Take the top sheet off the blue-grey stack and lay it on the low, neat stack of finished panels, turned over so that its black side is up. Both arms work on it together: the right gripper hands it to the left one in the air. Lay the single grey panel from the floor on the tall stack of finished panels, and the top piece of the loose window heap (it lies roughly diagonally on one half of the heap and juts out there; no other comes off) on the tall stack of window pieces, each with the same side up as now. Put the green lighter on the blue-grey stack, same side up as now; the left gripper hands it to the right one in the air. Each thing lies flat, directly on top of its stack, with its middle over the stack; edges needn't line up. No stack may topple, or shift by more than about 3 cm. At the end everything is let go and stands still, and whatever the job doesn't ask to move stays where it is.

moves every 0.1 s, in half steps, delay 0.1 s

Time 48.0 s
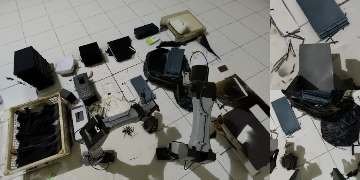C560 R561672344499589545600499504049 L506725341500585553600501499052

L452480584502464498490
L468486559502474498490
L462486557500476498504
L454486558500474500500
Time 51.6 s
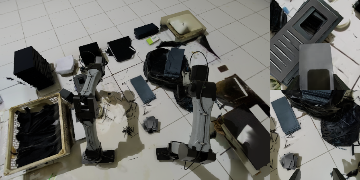C560 R561672344499589545600499504049 L420713387451585522540500592052

L408508497500472502490
L424506497500476502490
L426508493500476502504
L425508491500476502500
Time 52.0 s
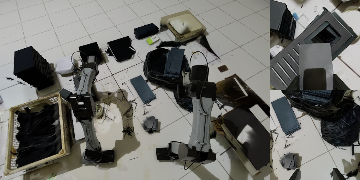C560 R561672344499589545600499504049 L409713386449584516529500596052

L411508487500472502490
L427508489500476502490
L427508487500476502504
L425508483500476502500
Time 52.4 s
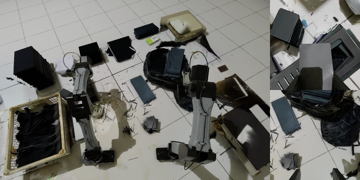C560 R561672344499589545600499504049 L398714384447584510518500598052

L416510480500474502490
L427510481500478502490
L439510482500480502504
L451508485500484502500
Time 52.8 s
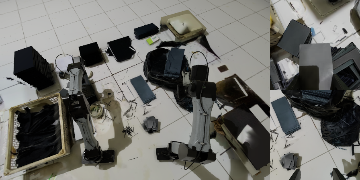C560 R561672344499589545600499504049 L387715381446584504507500600052

L453508485500484502490
L453508485498484502490
L457508486498486500504
L465508491500488502500
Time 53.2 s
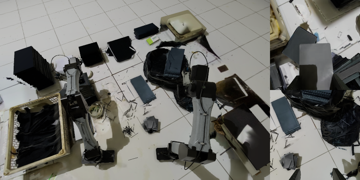C560 R561672344499589545600499504049 L382715379446584501501500600052

L469508491500490502490
L471508491498490502490
L469508491498490500504
L467508491498488500500
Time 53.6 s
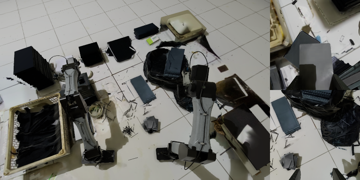C560 R561672344499589545600499504049 L379716378446584499498499600052

L473506491500490502490
L480506494500492502490
L486506497500494502504
L486506497
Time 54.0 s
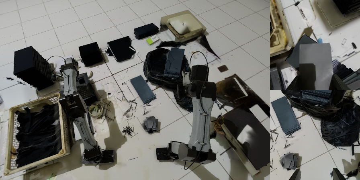C560 R561672344499589545600499504049 L377716377446584498495500600052

L486506497498496500490
L486508497
L488506497500496500504
L490504497
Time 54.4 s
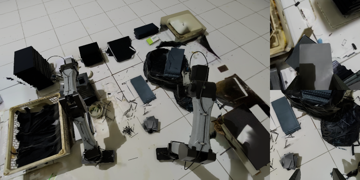C560 R561672344499589545600499504049 L376716377446584497494500600052

L496500498500498500490
L498500500
L500500500500500500504
hold
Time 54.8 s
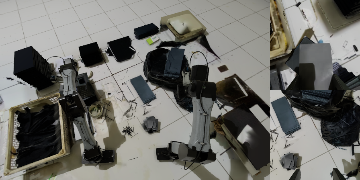C560 R561672344499589545600499504049 L375716377446584497493500600052

L487514487500500500490
L474526473
L479532470496502500504
L488510477
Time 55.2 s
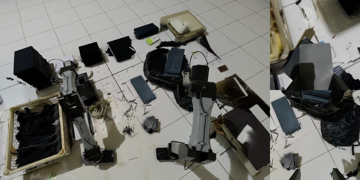C560 R561672344499589545600499504049 L372722376446584495491500600052

L497496486500504500490
L499496486
L499496488498502500504
L499496488
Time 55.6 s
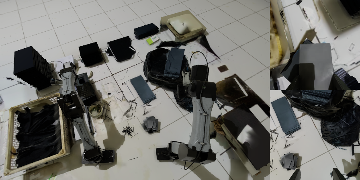C560 R561672344499589545600499504049 L372723375445583496492500600052

L499494488498504498490
L499496488
L499496488500502498504
L501496492
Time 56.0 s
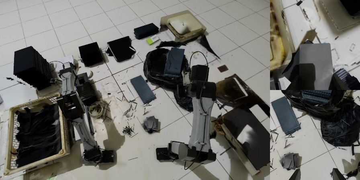C560 R561672344499589545600499504049 L371723374445583496493500600052

L502498498500502498518
L506498503500502498518
L506498503502502498512
L506496505
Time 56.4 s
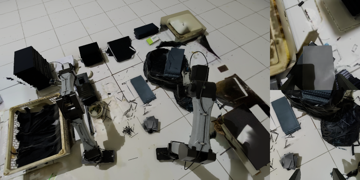C560 R561672344499589545600499504049 L371723373445583495493501600069

L506496505
L504496504
L508474505
L512452505
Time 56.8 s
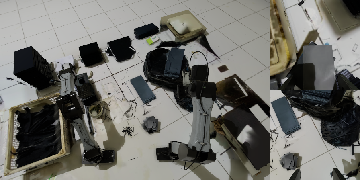C560 R561672344499589545600499504049 L371723373445584495493501600070

L519412508506500503500
L524380518514500505500
L503368508523498510500
L486368497531498513500
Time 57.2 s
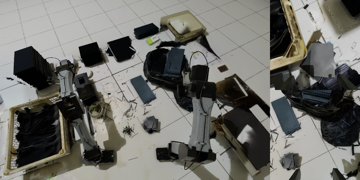C560 R561672344499589545600499504049 L373710371447585495494501600070

L465402468519498510500
L447434451508498505500
L434468437494500499500
L452494455490502499500
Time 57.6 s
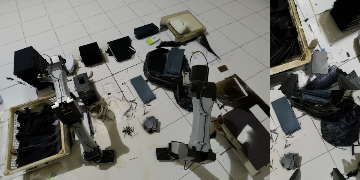C560 R561672344499589545600499504049 L366696365444583501491493599070

L460502454486506497500
L463496446486506495500
L452488433488506495500
L461486444490504497500
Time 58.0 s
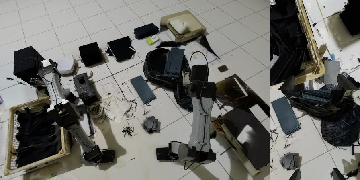C560 R561672344499589545600499504049 L359698356448585496492500600070

L465488444490506495495
L467492443489506493495
L463494428487506493500
L469492443490504495500
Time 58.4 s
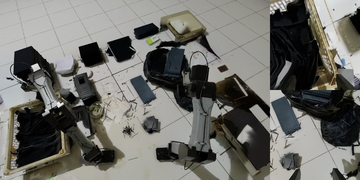C560 R561672344499589545600499504049 L354697347451587492492504600066

L474490441490506495500
L476492437491508493500
L469494423489506491500
L476492437491506493500
